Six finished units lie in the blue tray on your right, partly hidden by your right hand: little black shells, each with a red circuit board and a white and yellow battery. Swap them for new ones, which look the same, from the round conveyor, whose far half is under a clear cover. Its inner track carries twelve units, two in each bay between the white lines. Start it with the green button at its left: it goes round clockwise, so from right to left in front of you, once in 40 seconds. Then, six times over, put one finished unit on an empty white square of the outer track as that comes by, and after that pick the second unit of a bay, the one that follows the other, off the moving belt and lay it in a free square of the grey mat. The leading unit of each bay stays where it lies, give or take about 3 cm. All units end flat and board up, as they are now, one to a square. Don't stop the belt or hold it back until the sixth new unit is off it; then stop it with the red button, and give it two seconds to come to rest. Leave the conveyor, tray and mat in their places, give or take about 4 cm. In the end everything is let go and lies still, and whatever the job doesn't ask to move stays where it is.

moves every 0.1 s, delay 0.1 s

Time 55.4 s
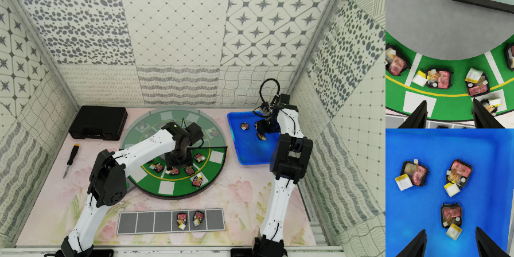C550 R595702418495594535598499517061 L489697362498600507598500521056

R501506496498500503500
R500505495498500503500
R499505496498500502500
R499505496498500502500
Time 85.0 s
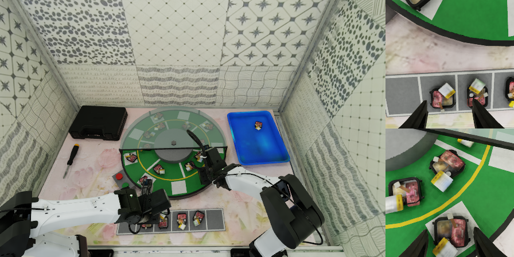C550 R521705364484585550595500531056 L463703317503596527600497499055

R513475507499507500500 L504496511495514507500
R524486513498506499500 L504496511495517507500
R531492519497506498500 L505496512495518507500
R533492524498505499505 L505497511494521507500
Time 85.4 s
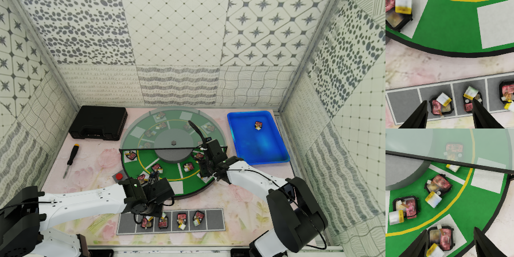C550 R524696368487584553597501522056 L466700323503597526599501486055

R529494525498502499505 L506497511494523507500
R527499524497501499500 L506497511494525507500
R526501524497501499500 L506498511493527507500
R526501525497503500500 L506499511493528507500
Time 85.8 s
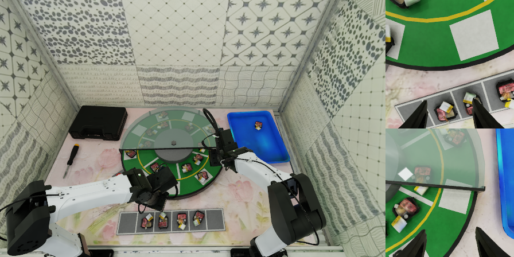C550 R535694378492583555599500514061 L468698329503597522594505466055

R526501525498503500500 L506500511493530506500
R526501526498504500500 L507500510493530506500
R526502526498505500500 L508500510493531505500
R527503527499507500500 L509501511493531505500
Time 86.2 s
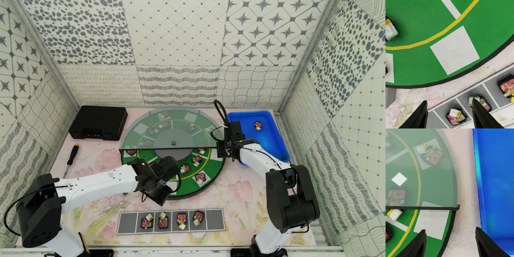C550 R543694386496583555600499508061 L470697333504598518583507445055

R528505526499508500500 L508502511493531505500
R528506526499509500500 L508503511493531504500
R529506528500510501500 L508503510493531504500
R529505529501510501500 L508502510493531503500
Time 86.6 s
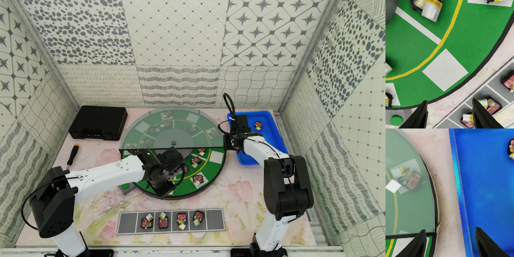C550 R552695395501583555600499499061 L474697339505599514565507424055

R531505530502511501500 L508502510493531503500
R532504531503511500500 L508502510493530502500
R532504532503511500500 L508503509493528502500
R532504532503511500500 L508503509493527502500
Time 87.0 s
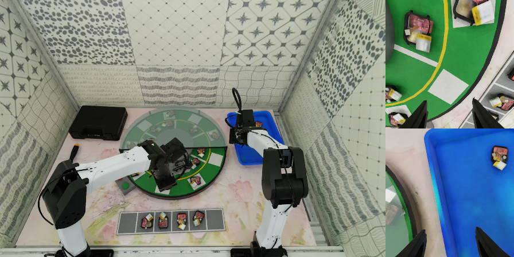C550 R562697404507583556599499488061 L477696346506599510538507408055

R533504532503510500500 L509504509493525502500
R533505531503509500500 L508504509494523501500
R533505530502509500500 L508504508494521501500
R533505530502508500500 L507504508493519501500
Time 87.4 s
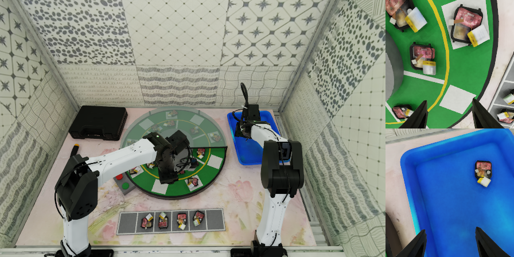C550 R572698414513581557598500478061 L480696352507600507516505401055

R533506529502507500500 L509504509493517501500
R533508527500506501500 L508505509493515501500
R533511526499505501500 L507506507493513501500
R522510516498503501500 L504506501494509501500
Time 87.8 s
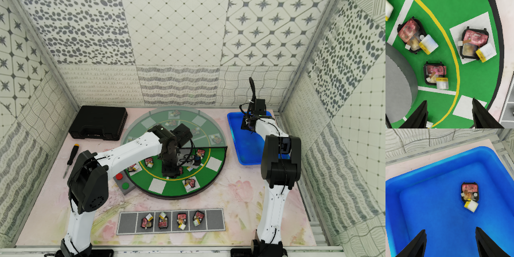C550 R580698424517578560596500472061 L483695357508600505502505400055

R519511512497502501500 L503506501494507501500
R516512510496500501500 L503506500494505501500
R517510514 L505506503494504500500
R513511507497500501500 L503507500494503500500
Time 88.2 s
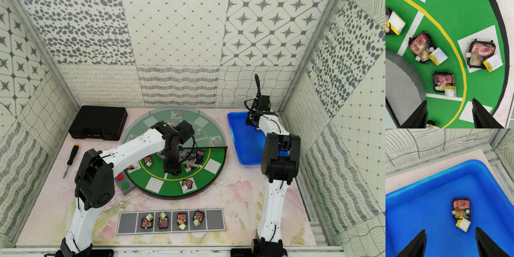C550 R588699432520577560595501468061 L486695361507600504494504400055

R511513504496499501500 L501507498494502501500
R508513504496499502500 L502507498494502501500
R509511507497499501500 L503506499494501500500
R509512504497499501500 L502507498494501500500
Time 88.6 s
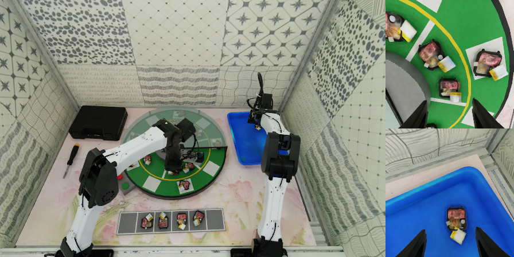C550 R592700434521577560594500467061 L486695362507600503492504400055

R509512502496499501500 L500507497494501500500
R508512503496498501500 L501507497494501501500
R508511504497498502500 L502507498494501500500
R507512502497498502500 L502508497494500500500
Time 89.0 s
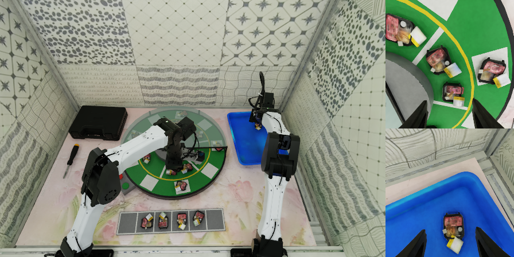C550 R594700437521577560594500467061 L487695364508600503491504400055

R505512500496499502500 L500508495494500501500
R503511498496499501500 L499508494494500501500
R501510498497498501500 L500507494495500500500
R501510497497498501500 L500507494495500500500
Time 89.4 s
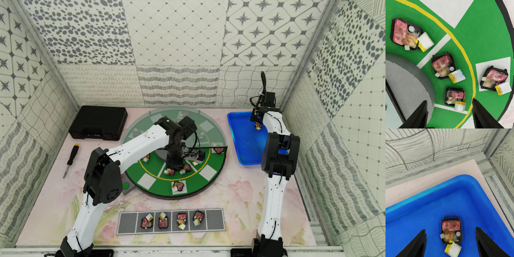C550 R596701438521577560594500467061 L488695365507600503491503400055

R501510497497498501500 L500507494495500500500
R501510497497499501500 L499507494495500501500
R501509497497499501500 L499506496496500501500
R501507498 L500502498
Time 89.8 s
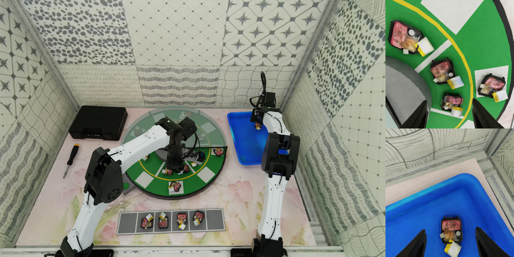C550 R596701438520578559595500468061 L488696363507600500491501400055

R501503499
L501497501
R500497501
R499497502
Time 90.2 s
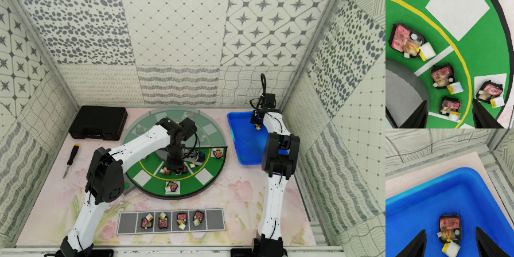C550 R596704437519580557595500468061 L488697363507600498491498400055

R500497501
R500497501
hold
hold
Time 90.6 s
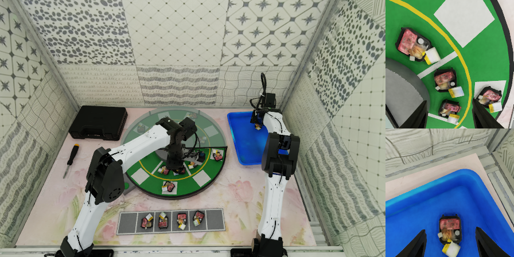C550 R596704437519579558595500468061 L488697363507600498491498400055

hold
hold
R499506500 L497507500500502500500
R499513499 L495513499500503500500
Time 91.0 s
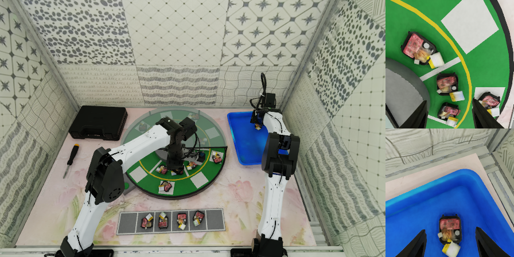C550 R596704437519579558595500468061 L488696363507600498491498400055

R498519498 L494518498500504500500
R498525497 L494517498501504499500
R498523497 L496511501502505498500
R498519499 L497506502503505497500
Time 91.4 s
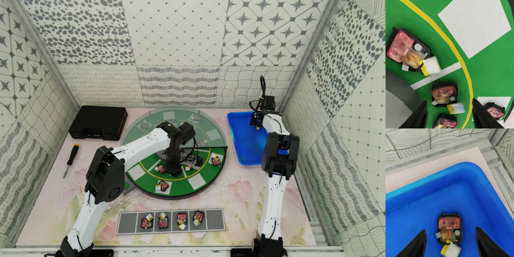C550 R596707436519580557595500468061 L485703362504600495488496401055

R498517500 L497501503504506496500
R497518499 L497501502503506496500
R497518499 L496499501503507496500
R497519499 L495502501503508496500
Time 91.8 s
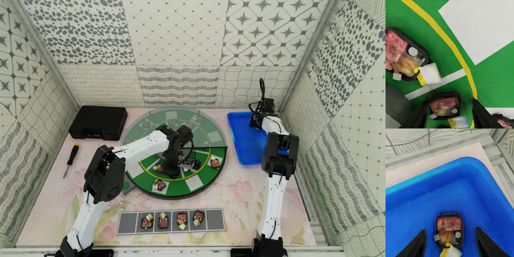C550 R596710436519579558595500468061 L483707362504600495483495402055

R497520499 L494505500503508497500
R497520499 L494509500502508498500
R497521498 L493512500501508498500
R497521498 L492515500501508499500
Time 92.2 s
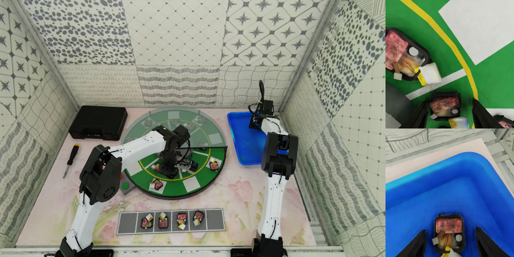C550 R596712436519579558595500468061 L481707362505600496476497403055

R497514498 L492511500500508499500
R497510497 L491506500500508500500
R496510496498500501460 L491506500500508500464
R497510496498500501460 L490506498500508500464
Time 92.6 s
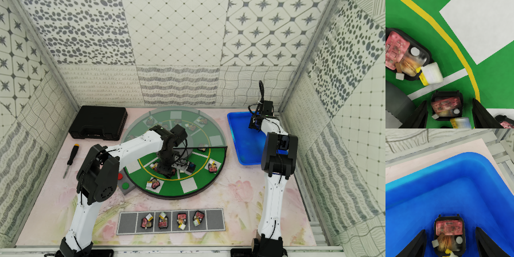C550 R596713437519578559595501468051 L479708363507600497468499405049

R497509496498500501477 L488505496499509500478
R497509496498500501483 L488504496499509501478
R497499496498500501483 L488495496499508501478
R497489496498500500483 L488485496499508501490
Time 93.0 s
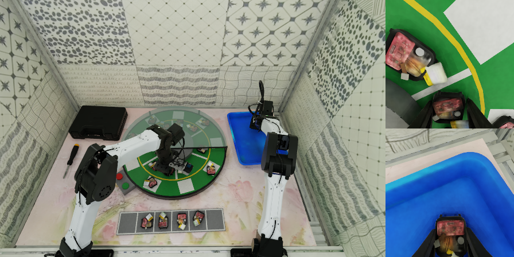C550 R596713437519578559595501468037 L477708364507600496461499408042

R497476496 L489472496500506501490
R497464496 L490459496500505501490
R498451499 L495449498501504500490
R498441501 L496445497
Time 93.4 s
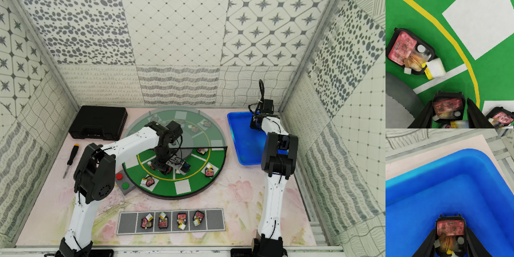C550 R596711435518581556595500468037 L475703364506600494456497410042

R498448501503500500490 L494458494
R498460499503500500490 L492474491
R498470497 L492486490
R498476498 L494488494
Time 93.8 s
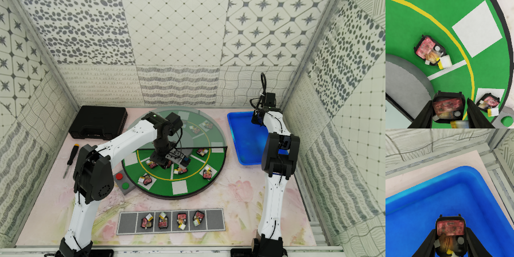C550 R596704436518581556595500468037 L475694365506600494454498411042

R498474500504500499490 L496488496
R499474501504500499490 L497488497
R499475502504500499490 L497488498
R499483501503500500490 L498491498
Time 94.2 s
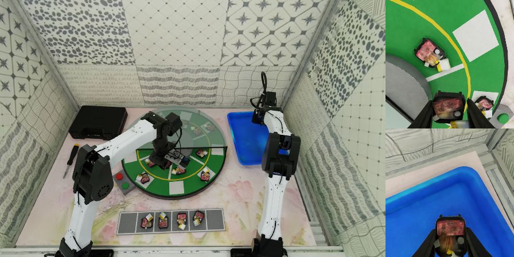C550 R595702436518581556595500468037 L474693364505600493454496411042

R499493501 L498496499
L499502499
R499504500 L499504499
R499504500 L499504499
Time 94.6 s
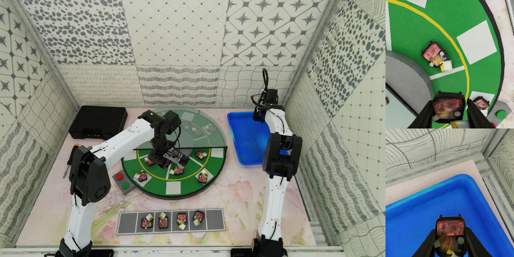C550 R595697436519579558595501468037 L474690364507600495454499411042

R499504500 L499504499
R500504500 L500503500
R500503500 L501502500
R500503500
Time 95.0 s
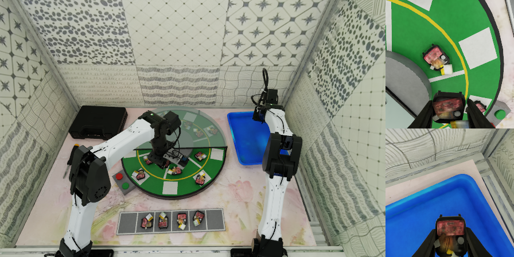C550 R595697436519579558595501468037 L474691363506600495454498411042

R500503500
R500503500
R500503500
R500503500
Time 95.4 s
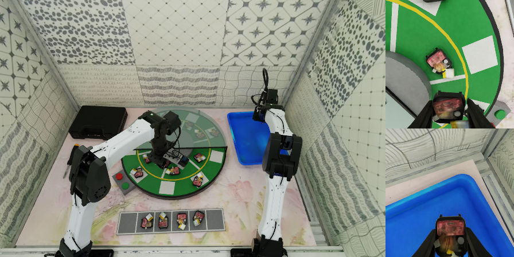C550 R595697436519579558595501468037 L474691363506600495454498411042

R500503500
R500503500
R500503500
R500503500
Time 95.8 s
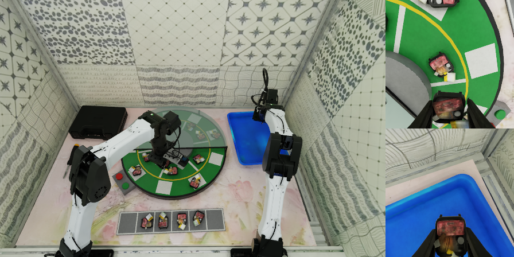C550 R595697436519579558595501468037 L474691363506600495454498411042

R500503500
R500503500
R500503500
R500503500
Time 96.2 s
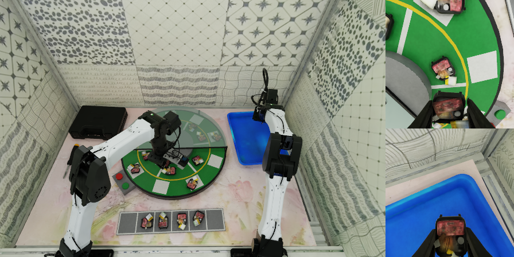C550 R595697436519579558595501468037 L474691363506600495454498411042

R500503500
R500502500
R495502496 L497502496500497500490
R491501491499499500490 L493502491500495500490
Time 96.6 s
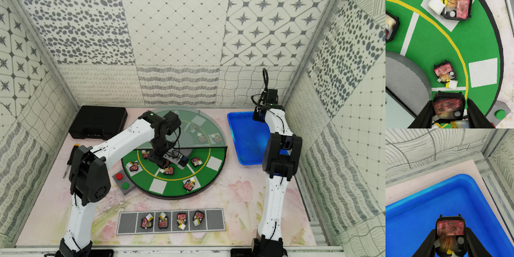C550 R595697436519579558595501468037 L474691363506600495454498411042

R483501483499498500490 L488503483500490500490
R475492477500497499490 L485496479502485500490
R468475478504495499490 L486488480504479499490
R467461482507494498490 L487487483505475498490
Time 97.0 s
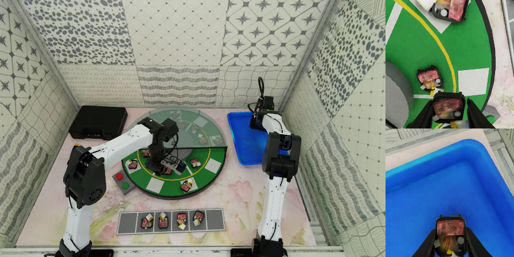C550 R591706428516585550595500470037 L469695357503600491462493408042

R469461483508493498490 L488491482505472499490
R471468480506492498490 L487496480504471499490
R471477477503491498490 L488497480504470500490
R470482475502489498490 L488496481504470499490
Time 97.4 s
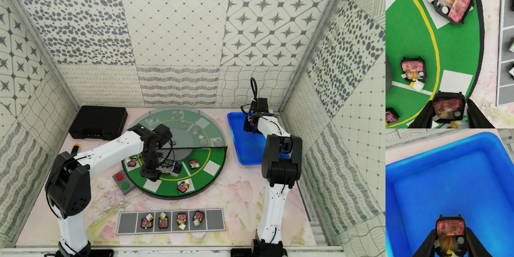C550 R581700421513584553597500475037 L465695351503600494483495402042

R468482475502486499490 L488496482504469499490
R467481474502485499490 L487498481504469499490
R467479476502483499490 L487499481504469499490
R466480475502481500490 L488500480504469499490
